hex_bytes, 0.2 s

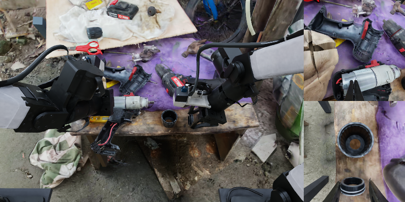R 118 525 330, -50 87 1, 0 -1 100, 43. L -124 477 369, 27 67 69, 96 -22 -17, 0. Camera 542, 0 80 60, 100 0 0

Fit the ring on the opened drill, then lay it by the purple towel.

8047FC80280080080088B7FD8027F98007F67FDFFF
